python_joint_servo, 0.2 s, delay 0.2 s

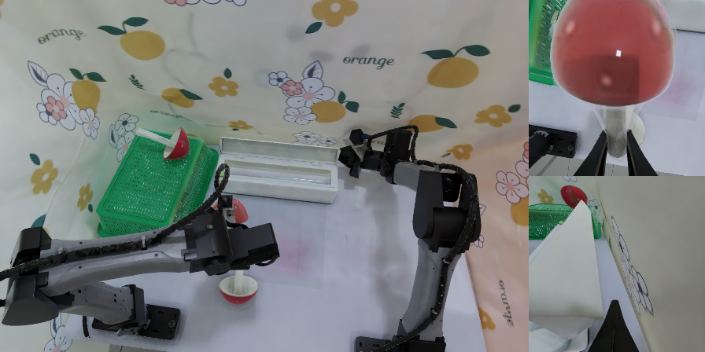R joints 2 135 85 9 -68 -43, 506 -130 76, 24 94 -24, 97 -23 7, 0. L joints -68 81 68 -73 -21 -75, 149 104 160, 35 8 -93, 15 -99 -2, 23. Camera -69 -8 864, 51 7 -86, 14 -99 0
right.servo_j([0.040, 2.357, 1.482, 0.165, -1.191, -0.743])
right.gripper.move(0.000)
left.servo_j([-1.181, 1.420, 1.190, -1.277, -0.361, -1.317])
left.gripper.move(0.023)

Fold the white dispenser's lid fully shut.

right.servo_j([0.034, 2.213, 1.404, 0.128, -1.220, -0.757])
left.servo_j([-0.957, 1.382, 1.254, -1.368, -0.400, -1.359])
left.gripper.move(0.000)
